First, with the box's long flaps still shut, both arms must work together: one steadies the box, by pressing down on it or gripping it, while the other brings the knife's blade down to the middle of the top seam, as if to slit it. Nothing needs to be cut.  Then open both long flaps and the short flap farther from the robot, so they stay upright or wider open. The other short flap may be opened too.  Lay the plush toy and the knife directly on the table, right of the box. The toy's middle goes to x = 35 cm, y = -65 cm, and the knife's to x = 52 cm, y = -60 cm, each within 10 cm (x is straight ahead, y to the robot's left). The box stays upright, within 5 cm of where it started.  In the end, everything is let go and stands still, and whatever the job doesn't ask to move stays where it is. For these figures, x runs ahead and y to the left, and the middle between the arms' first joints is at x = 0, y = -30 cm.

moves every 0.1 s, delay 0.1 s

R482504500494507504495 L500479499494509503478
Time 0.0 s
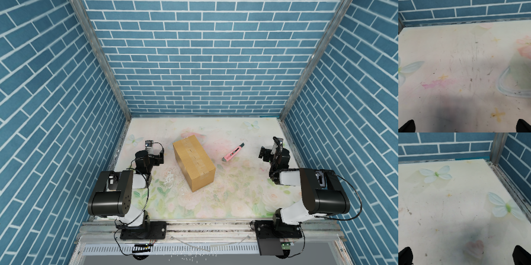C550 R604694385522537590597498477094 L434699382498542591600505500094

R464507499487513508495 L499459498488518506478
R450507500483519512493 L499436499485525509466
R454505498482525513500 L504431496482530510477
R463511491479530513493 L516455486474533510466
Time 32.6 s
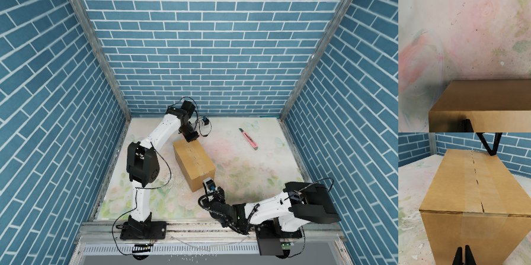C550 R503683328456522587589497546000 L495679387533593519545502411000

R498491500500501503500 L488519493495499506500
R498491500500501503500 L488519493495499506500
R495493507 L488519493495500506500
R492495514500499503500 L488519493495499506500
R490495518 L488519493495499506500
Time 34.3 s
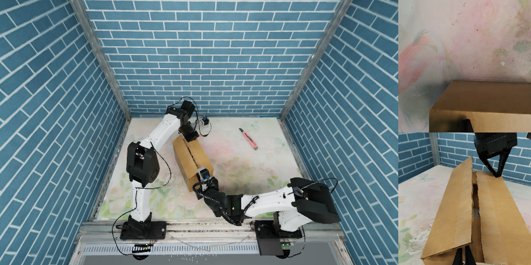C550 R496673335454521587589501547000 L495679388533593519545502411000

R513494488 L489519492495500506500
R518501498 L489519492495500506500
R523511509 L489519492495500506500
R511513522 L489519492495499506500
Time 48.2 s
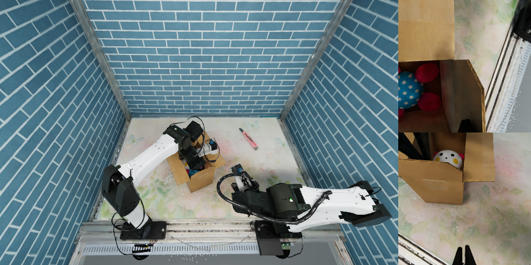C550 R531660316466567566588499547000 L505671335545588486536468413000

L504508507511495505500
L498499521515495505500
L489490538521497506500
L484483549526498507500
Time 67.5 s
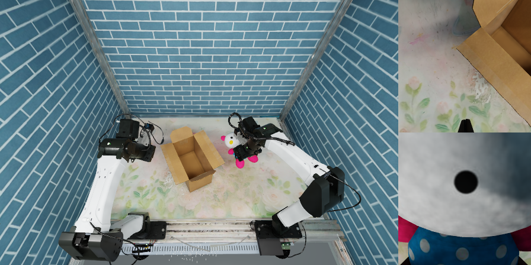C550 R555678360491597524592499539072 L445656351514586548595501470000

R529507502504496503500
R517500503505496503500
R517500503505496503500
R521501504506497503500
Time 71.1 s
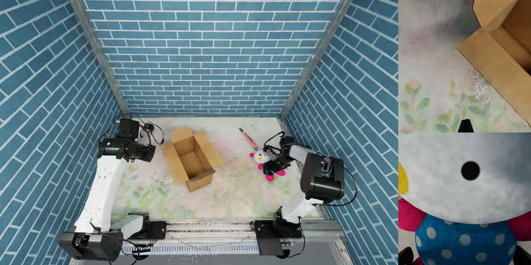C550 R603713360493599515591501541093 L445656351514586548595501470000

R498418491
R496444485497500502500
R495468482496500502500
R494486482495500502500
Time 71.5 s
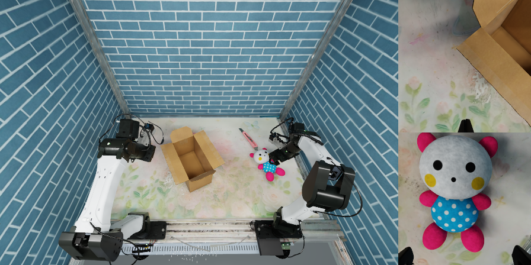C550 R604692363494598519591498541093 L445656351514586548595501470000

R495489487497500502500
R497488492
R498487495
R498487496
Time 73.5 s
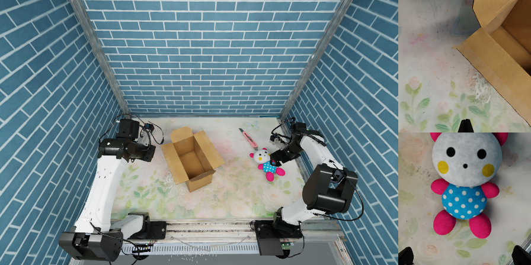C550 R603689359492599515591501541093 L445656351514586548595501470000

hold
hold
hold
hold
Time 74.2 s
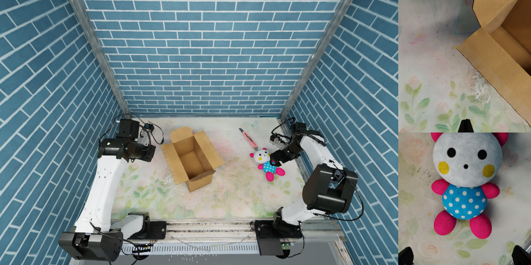C550 R603689359492598515591501541093 L445656351514586548595501470000

done
